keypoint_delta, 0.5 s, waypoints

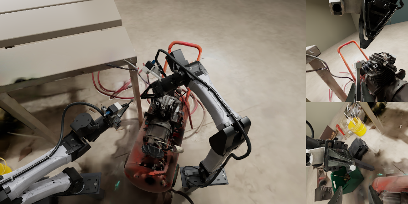R -35 571 421, -87 47 -14, 23 64 74, 35. L -116 610 391, 72 1 70, 65 34 -68, 6. Camera 1363, 0 83 56, 100 0 0

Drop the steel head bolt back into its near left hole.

R469514495501503505499495497 L500500500496498504504502496
